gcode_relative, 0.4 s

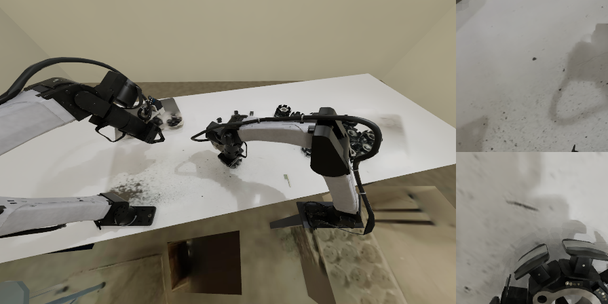R 230 -2 33, 7 4 -100, 73 -68 2, 34. L 257 284 191, 33 -15 -93, -43 -90 0, 47. Camera -61 1 573, 54 1 -84, 0 -100 -1

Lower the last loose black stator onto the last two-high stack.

T1 G91 G1 X13.3 Y-29.9 Z51.9 A0.7 B-0.5 C-3.3 S0.0
T2 G91 G1 X0.0 Y0.0 Z0.0 A0.0 B0.0 C0.0 S47.0
